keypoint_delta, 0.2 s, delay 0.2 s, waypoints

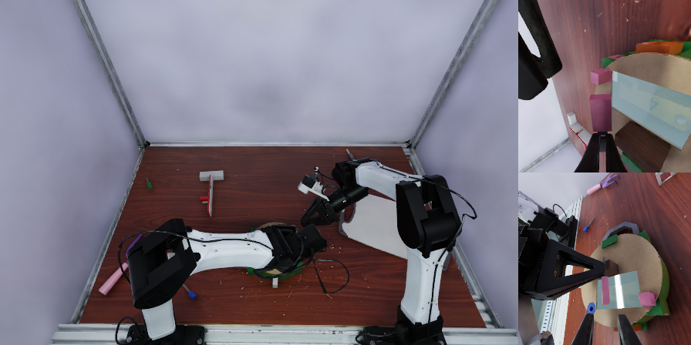R 121 734 446, -84 45 -32, 4 63 77, 20. L 50 757 414, 1 70 72, -4 72 -70, 7. Camera 862, -1 75 66, 100 2 0

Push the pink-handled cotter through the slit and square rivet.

R491499496497494502496490494 L495485502503481519502490506
